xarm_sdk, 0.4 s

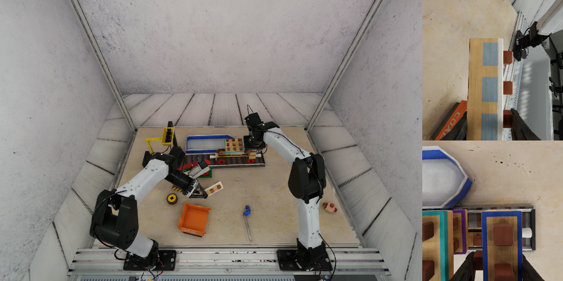R 491 -147 126, 41 0 -91, 4 -100 1, 42. L 207 91 171, -24 -78 -57, -70 -27 66, 43. Camera -125 54 880, 66 1 -75, 0 -100 -1
right.set_servo_cartesian([491.1, -147.0, 125.6, 179.3, -24.2, 2.3])
right.set_gripper_position(389)
left.set_servo_cartesian([207.0, 91.2, 170.6, 130.9, -28.6, -39.8])
left.set_gripper_position(392)

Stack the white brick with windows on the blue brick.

right.set_servo_cartesian([489.0, -147.6, 116.6, 179.4, -23.1, 1.9])
right.set_gripper_position(0)
left.set_servo_cartesian([207.0, 91.2, 170.6, 130.9, -28.5, -39.7])
left.set_gripper_position(0)
